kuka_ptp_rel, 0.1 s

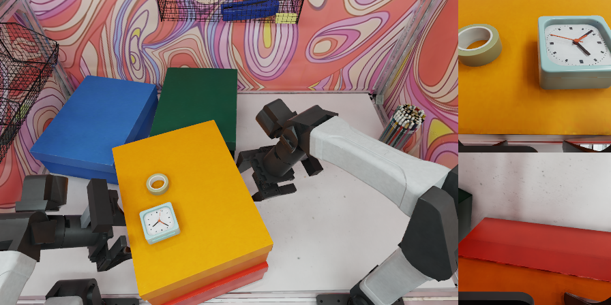R joints 34 93 77 -60 -16 104, 241 -34 167, 4 37 -93, -92 -35 -17, 71. L joints 2 39 41 -70 49 62, 124 208 154, 28 -74 -61, -94 -35 -1, 70. Camera -110 3 768, 60 -1 -80, -2 -100 1

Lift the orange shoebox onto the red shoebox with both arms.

R: PTP_REL {A1 -0.29, A2 0.15, A3 0.09, A4 -0.24, A5 0.24, A6 -0.15}
R: GRIP(71.5)
L: PTP_REL {A1 0.88, A2 0.28, A3 0.11, A4 -0.75, A5 0.02, A6 1.15}
L: GRIP(71.0)
